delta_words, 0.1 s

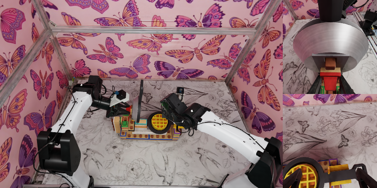R 181 664 452, 12 71 70, 99 -4 -13, 93. L -55 632 430, 88 48 3, -2 9 -100, 31. Camera 879, 1 77 64, 100 -1 0

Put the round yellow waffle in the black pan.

R right 77 down 8 near 6 tipnear 10 cw 1 tipright 4 open 2 L right 0 tipaway 0 close 2
